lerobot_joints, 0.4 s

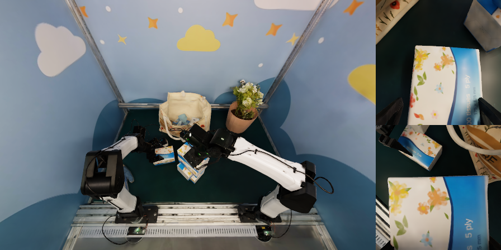R joints 59 98 100 -68 6 11, 222 27 237, 30 28 -91, 72 -70 2, 80. L joints 3 97 57 -40 37 75, 318 222 70, 16 -59 -79, -97 -25 -1, 94. Camera -53 64 798, 63 -1 -77, 0 -100 1
{"right_j1.pos": 59.3, "right_j2.pos": 98.2, "right_j3.pos": 99.7, "right_j4.pos": -67.6, "right_j5.pos": 5.8, "right_j6.pos": 11.5, "right_grip.pos": 85, "left_j1.pos": 3.3, "left_j2.pos": 97.2, "left_j3.pos": 56.8, "left_j4.pos": -39.9, "left_j5.pos": 37.0, "left_j6.pos": 74.9, "left_grip.pos": 100}

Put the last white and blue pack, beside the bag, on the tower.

{"right_j1.pos": 59.3, "right_j2.pos": 95.7, "right_j3.pos": 96.3, "right_j4.pos": -64.0, "right_j5.pos": 6.8, "right_j6.pos": 12.1, "right_grip.pos": 74, "left_j1.pos": 1.4, "left_j2.pos": 99.9, "left_j3.pos": 54.6, "left_j4.pos": -36.1, "left_j5.pos": 36.4, "left_j6.pos": 74.5, "left_grip.pos": 100}
